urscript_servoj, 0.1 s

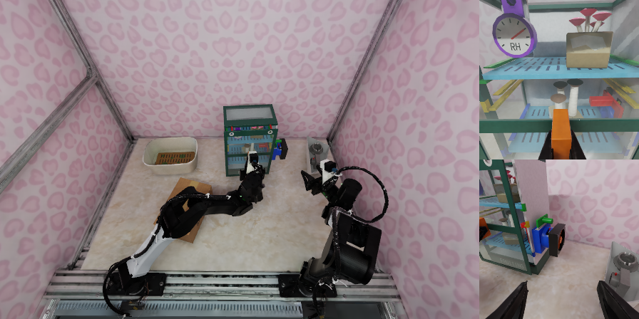R joints -28 82 29 46 -52 -5, 379 -352 188, 91 41 -9, 41 -91 -1, 71. L joints -57 137 94 50 -62 6, 448 -104 178, 99 10 4, 10 -99 -2, 14. Camera -145 -62 880, 64 0 -77, 1 -100 0
servoj([-0.4846, 1.4397, 0.5061, 0.8090, -0.9028, -0.0884]) # right
rq_move(58) # right
servoj([-0.9926, 2.3984, 1.6324, 0.8758, -1.0833, 0.1126]) # left
rq_move(217) # left

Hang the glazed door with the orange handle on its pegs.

rq_move(56) # right
servoj([-1.0071, 2.3574, 1.6249, 0.8262, -1.0966, 0.0929]) # left
rq_move(255) # left
